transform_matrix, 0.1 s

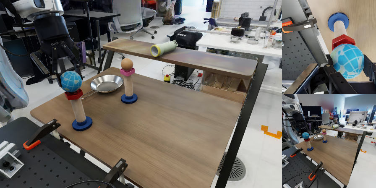R 417 115 160, -9 -33 -94, 97 -25 -1, 49. Camera 185 -321 401, 65 53 -55, 61 -79 -4
matrix: 0.232 0.968 -0.094 0.417 0.909 -0.250 -0.332 0.115 -0.345 -0.009 -0.939 0.160; gripper: 0.049

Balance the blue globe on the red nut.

matrix: 0.234 0.968 -0.090 0.415 0.910 -0.251 -0.329 0.114 -0.341 -0.005 -0.940 0.163; gripper: 0.009
